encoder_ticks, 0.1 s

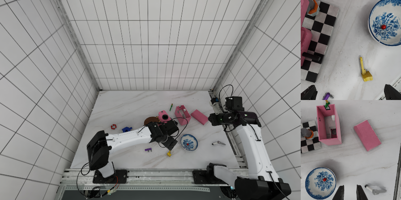R joints -6 65 74 -68 -9 -14, 268 -305 249, 51 11 -85, 19 -98 -1, 19. L joints -64 95 76 -46 -5 -20, 184 -44 140, 25 -34 -91, -70 -71 7, 93. Camera -119 57 882, 64 1 -76, 0 -100 0
1980,2790,2891,1273,1947,1889,19,1316,3126,2909,1519,1991,1821,93

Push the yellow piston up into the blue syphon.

1980,2790,2891,1273,1948,1889,20,1276,3207,2952,1490,1949,1726,93
